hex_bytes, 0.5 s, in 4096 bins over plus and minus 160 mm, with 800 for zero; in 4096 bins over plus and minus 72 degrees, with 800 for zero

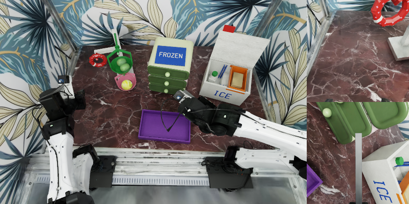R 160 633 340, 0 64 76, 59 -62 52, 5. L -348 634 398, -7 48 87, 100 2 7, 45. Camera 844, -2 88 48, 100 2 0

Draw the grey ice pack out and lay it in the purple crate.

94A23682B80D97F56CFFF8008008008008008007DA
